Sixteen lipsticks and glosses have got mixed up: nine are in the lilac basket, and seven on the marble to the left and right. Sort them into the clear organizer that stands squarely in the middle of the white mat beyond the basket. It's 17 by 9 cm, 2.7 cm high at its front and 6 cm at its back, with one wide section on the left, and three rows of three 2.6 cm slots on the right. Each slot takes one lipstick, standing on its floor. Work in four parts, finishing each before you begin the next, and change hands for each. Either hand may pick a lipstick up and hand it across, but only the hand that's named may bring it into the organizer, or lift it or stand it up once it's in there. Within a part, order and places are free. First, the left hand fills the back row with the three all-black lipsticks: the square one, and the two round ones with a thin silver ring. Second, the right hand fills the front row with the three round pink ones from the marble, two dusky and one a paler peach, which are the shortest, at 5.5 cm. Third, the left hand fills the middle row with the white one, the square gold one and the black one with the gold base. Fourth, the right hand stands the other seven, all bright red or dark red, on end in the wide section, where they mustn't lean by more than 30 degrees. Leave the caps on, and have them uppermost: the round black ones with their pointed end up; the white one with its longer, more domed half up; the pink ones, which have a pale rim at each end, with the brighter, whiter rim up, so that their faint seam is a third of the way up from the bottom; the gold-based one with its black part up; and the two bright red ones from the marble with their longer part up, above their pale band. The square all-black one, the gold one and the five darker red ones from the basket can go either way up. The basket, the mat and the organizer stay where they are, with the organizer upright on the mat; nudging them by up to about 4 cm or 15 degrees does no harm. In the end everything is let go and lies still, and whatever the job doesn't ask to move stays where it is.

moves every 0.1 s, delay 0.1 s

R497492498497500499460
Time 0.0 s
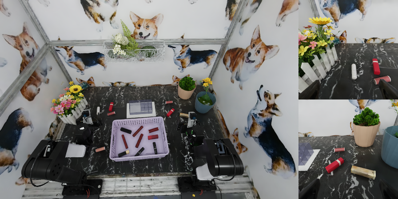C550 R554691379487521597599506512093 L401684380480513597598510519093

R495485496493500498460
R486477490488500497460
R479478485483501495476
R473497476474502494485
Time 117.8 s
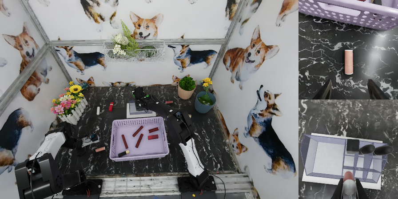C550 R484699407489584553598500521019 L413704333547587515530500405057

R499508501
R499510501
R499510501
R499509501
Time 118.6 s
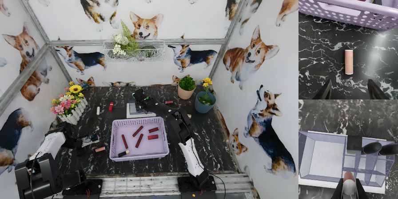C550 R484703407489584553598500521019 L413704333547587515530500405057

R499508501
R499507501
R500506501
R499505501
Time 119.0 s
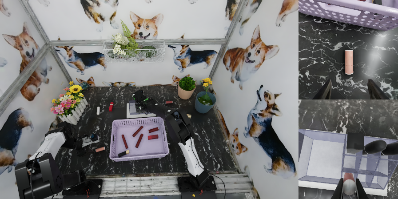C550 R484705408489584553598500521019 L413704333547587515530500405057

R500505500
R500504500
R500503500
R500502500
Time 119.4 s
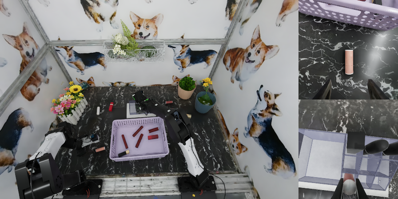C550 R484706408489584553598500521019 L413704333547587515530500405057

R500502500
R500502500
hold
hold
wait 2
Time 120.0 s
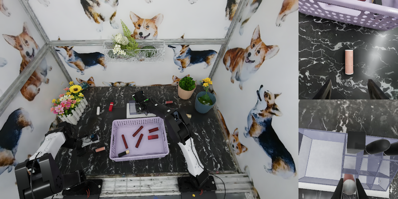C550 R484706408489584553598500521019 L413704333547587515530500405057

hold
R500500500499500500514 L502504501
R500500500499500500512 L504507501
R500500500500500500509 L506513501
L507517503
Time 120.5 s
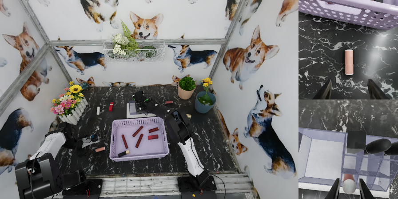C550 R484707408489584553598500521030 L413705333547587515530500405057

L508519504
L507519505
L505514506
L504512506
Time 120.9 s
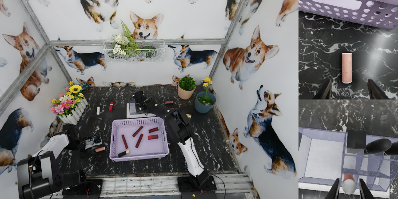C550 R484707408489584553598500521030 L415711333547587515530500405057

L504510506
L505510504
L505510503
L505510503
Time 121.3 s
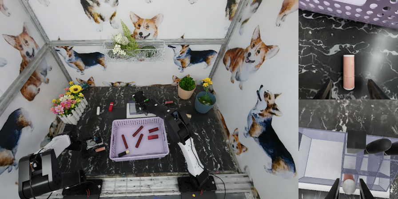C550 R484707408489584553598500521030 L416713334547587516531501405057

L504507502
L504506502
L504506502
L504506501
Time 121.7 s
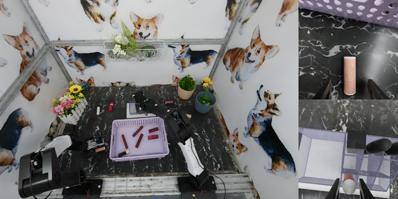C550 R484707408489584553598500521030 L416715334547587517531502405057

L504506500
L503504500
L503503500
L503502500
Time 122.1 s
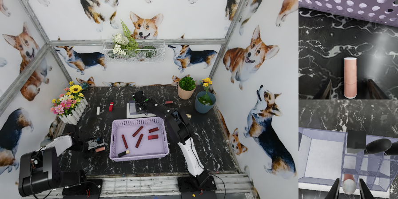C550 R484707408489584553598500521030 L416716335546587517531502405057

L503502499
L503502500
hold
hold
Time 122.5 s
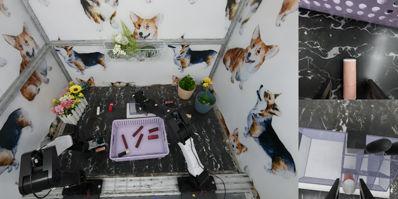C550 R484707408489584553598500521030 L417717335547587516531501405057

hold
L500500500500500500460
L500500500500500500460
L500500499500500500472
